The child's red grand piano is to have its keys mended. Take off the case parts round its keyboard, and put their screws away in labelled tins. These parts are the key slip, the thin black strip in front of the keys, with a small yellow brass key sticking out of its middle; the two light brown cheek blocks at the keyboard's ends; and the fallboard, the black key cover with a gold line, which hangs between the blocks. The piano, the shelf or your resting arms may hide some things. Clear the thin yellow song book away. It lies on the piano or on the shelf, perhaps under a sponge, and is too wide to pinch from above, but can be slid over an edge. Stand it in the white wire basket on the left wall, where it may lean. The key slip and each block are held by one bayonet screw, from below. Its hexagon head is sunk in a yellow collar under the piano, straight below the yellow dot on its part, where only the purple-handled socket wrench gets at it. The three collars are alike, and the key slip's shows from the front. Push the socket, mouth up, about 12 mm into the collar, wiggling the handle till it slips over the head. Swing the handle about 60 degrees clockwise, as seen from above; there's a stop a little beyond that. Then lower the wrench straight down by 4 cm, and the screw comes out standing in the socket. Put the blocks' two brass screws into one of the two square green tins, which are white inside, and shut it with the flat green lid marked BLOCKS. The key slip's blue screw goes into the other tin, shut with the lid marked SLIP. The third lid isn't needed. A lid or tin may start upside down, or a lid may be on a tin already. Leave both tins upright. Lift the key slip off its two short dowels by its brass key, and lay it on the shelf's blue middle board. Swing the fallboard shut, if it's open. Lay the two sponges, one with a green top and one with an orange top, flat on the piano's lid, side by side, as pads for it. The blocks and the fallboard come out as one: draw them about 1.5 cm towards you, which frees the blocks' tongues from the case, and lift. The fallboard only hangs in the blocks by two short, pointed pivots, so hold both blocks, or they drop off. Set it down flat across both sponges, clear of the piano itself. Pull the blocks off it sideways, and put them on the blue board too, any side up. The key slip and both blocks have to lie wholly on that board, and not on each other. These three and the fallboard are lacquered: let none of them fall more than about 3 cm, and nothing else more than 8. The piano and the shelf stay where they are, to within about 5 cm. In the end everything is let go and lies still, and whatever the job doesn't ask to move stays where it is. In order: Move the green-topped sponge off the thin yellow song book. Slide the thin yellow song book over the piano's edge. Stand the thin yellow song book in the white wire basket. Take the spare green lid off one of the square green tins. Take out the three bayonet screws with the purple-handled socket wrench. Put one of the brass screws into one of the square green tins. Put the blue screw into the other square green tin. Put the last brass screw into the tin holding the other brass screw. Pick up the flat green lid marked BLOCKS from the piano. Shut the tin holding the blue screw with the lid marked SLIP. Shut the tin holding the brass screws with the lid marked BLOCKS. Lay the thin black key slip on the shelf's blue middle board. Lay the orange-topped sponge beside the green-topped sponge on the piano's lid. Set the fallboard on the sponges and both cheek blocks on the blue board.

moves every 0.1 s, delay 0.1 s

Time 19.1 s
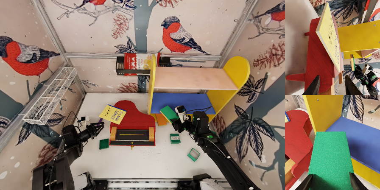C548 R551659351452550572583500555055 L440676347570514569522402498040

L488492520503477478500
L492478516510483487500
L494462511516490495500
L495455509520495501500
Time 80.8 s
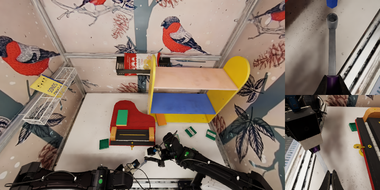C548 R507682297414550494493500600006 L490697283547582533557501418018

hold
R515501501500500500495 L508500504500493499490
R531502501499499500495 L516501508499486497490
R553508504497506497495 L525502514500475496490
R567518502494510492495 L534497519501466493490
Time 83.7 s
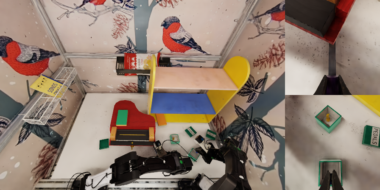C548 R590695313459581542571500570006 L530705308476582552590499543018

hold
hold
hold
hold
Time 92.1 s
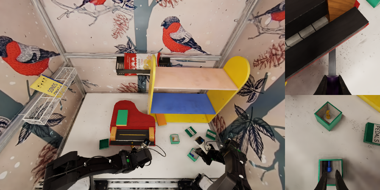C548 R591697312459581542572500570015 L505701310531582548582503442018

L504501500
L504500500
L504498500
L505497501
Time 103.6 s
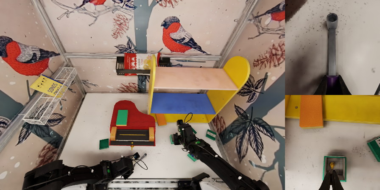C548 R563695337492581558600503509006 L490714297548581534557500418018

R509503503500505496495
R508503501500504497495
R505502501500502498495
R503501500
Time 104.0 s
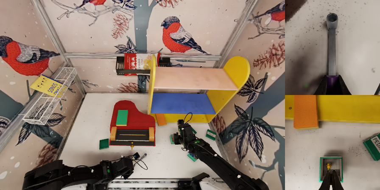C548 R564695338496581558600501505006 L490714297548581534557500418018

hold
hold
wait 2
R500515500 L500500500499500501514
R500529499 L500500500499500501514
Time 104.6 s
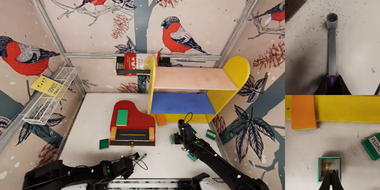C548 R565695338498581558600500504006 L490714297548581534557500418018

R500535499 L500500500499500501513
R499533499
R497520506503499501495 L498483498
R496513509504499502495 L497466496
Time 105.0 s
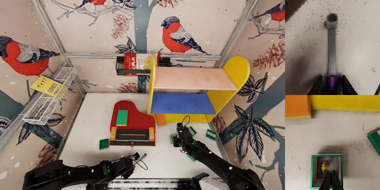C548 R566706336499583555600498504006 L490714296547581533557501418031

R497508507504499502495 L487451498498493498500
R498504504503499501495 L476449500496485498500
R498503501 L462468501489475500540
R498503499 L456486504484467501540
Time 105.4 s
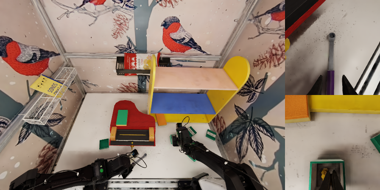C548 R566708339499582558600499503006 L489698296553577536561495421041

R499504498 L456495505480463500540
R499504497 L458495505478461498524
R499504497 L462489505479460495514
R499503498 L464486505480460493500
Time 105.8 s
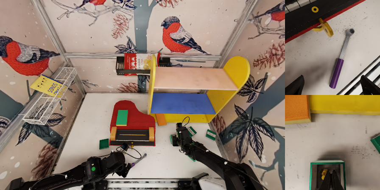C548 R566708339499581559600500503006 L478694298541583538583482448092

R499502498 L465487504480460493500
R499501499 L465487503480460493500
L466489502479461494500
L466490501479461495500
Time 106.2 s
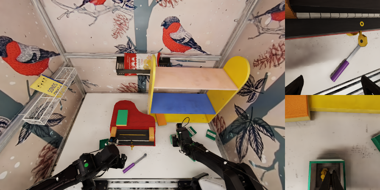C548 R566709339499581558600499503006 L470690301534586538594470483093

L467490500479461494500
L468490499479462494500
L469489499479462493500
L470488498479463492500
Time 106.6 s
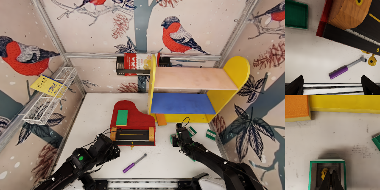C548 R565709338498581558600499504006 L459685305524591534587464533093

L471488497479463492500
L472488496479464492500
L474489497479464492500
L475491499480464491500
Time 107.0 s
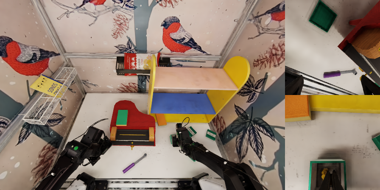C548 R565709338498581558600500504006 L449680309518595527563468570093

L476494501480464491500
L477495503480464490500
L479500514482464490500
L480504524485463490500
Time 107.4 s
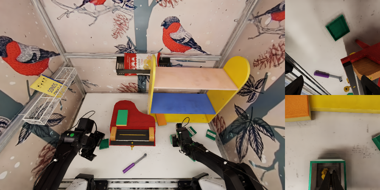C548 R565709338498581558600500504006 L440678313517597517529479593093

L482518534485463490500
L483528542486463490500
L492543532488472492500
L500553519491480494500
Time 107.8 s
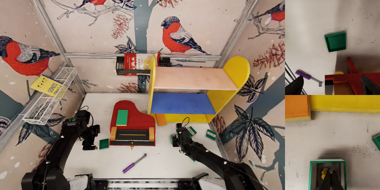C548 R565709338498581558600500504006 L434684323519598508497492600093

L504537505496488496500
L504520499497493497500
L503505499499495498500
L503502496498497498500
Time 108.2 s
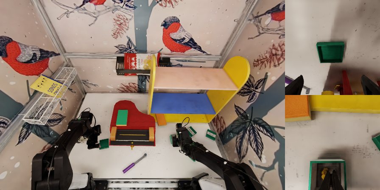C548 R565709338498581558600500504006 L433697329521598506481498598093

L503502492496498498500
L503502490496498498500
L503502490495498498500
L503502490496499498500
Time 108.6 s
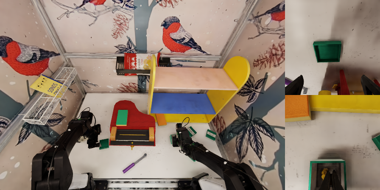C548 R565709338498581558600500504006 L433697330522597508480496598093

L502502492496500499500
L501501494
L500500497
hold
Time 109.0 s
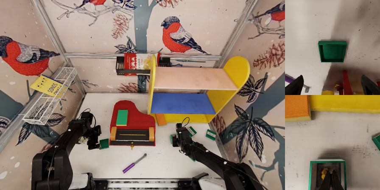C548 R565709338498581558600500504006 L434697328523597505479500598093

hold
hold
hold
R500499500500500500514 L502510502
R500500500500500500510 L505519503
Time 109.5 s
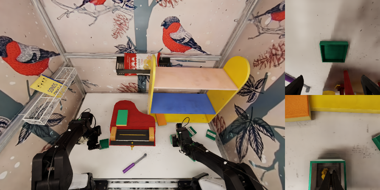C548 R565709338498581558600500504007 L434697328523597504479501598093

R500500500500500500507 L506530504
L507535507
R500483500 L506533511504500500500
R500466500 L504530513505499500500
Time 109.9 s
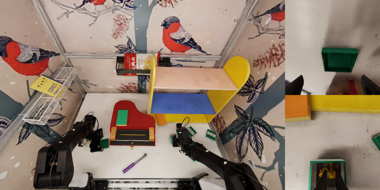C548 R566709338498581558600499504016 L436707326523597500480505598093

R507456501500502501500 L503523514506499500500
R515456501499503501500 L502518513506499500500
R540476496495509500540 L501510511505499500500
R559492494491513499540 L501505509504499500500
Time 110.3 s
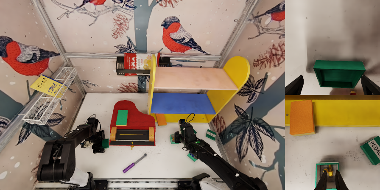C548 R568695341498578562600502501025 L437714327523597501480504598093

R570500495490515500540 L501502507503499500500
R569500498491514501540 L501501505
R567496502493512501531 L501502504
R565495504494512502512 L501502503
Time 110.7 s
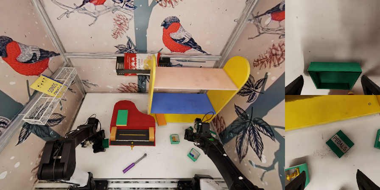C548 R593694339512583554597500477088 L437714328523597503480502598093

R565492505495512502500 L501501503
R566491506496512502500 L501501501
R566492506496512502500
R566494506496513502500
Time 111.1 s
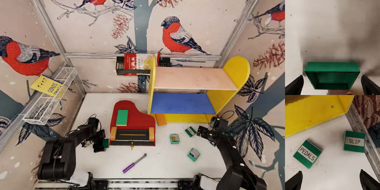C548 R614692339520585548592500461094 L437715329523597504479501598093

R550513510497509501500
R536531514499506501500
R517530511
R509517509
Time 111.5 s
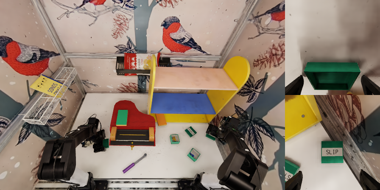C548 R634696341525588541585499448094 L437715329523597504479500598093

R505503505
R504500504
R503502502
R502503501
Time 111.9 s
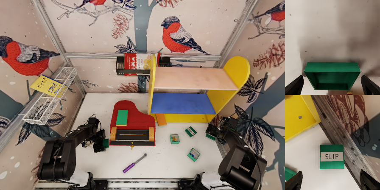C548 R635698343526587542585499448094 L437715329523597504479500598093

R501503500
R499504500
R499504499
R499504499
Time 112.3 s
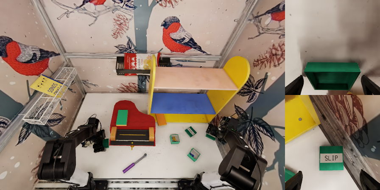C548 R635698344526586543585500448094 L437715329523597504479501598093

R499502499
hold
hold
hold
R501515503 L500500500500500500460
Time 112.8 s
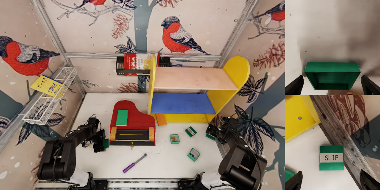C548 R635699343526587542585500448094 L437715329523597504479501598093

R503529506499499500500 L499500500500500500460
R504540510 L500500500500500500460
R505539514 L500500500500500500460
R508525517503499497500 L500500500500500500460
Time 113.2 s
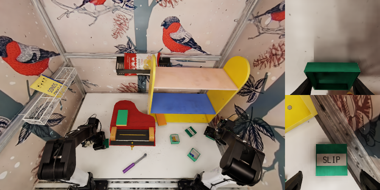C548 R635707343524589539585500448094 L437715329523597505479500598063

R511515518505500496500 L500500500500500500460
R510504514505500496500
R506499510504500497500
R502499505 L500481499
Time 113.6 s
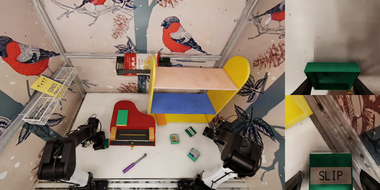C548 R637716346524588541586500448094 L437715329523597505479500598063

R501499504 L500462499
R500500503 L495441499504503500490
R500500502 L490426501508506499490
L488419494511512498490
